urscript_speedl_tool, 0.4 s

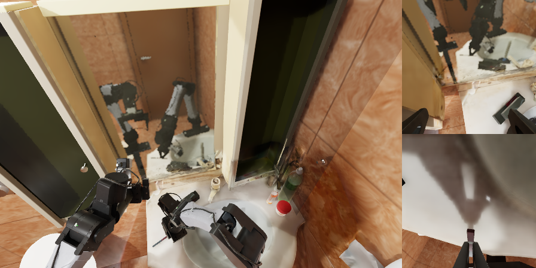R -147 863 251, -38 92 -8, 57 16 -81, 5. L -246 578 342, -3 54 84, 100 1 3, 92. Camera 895, -1 71 71, 100 1 0

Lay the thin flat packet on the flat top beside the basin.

speedl(in_tool([-0.001, 0.002, 0.003, 0.01, -0.01, 0.00]), a=5) # right
rq_move(255) # right
speedl(in_tool([0.000, 0.000, 0.000, 0.00, 0.00, 0.00]), a=5) # left
rq_move(0) # left
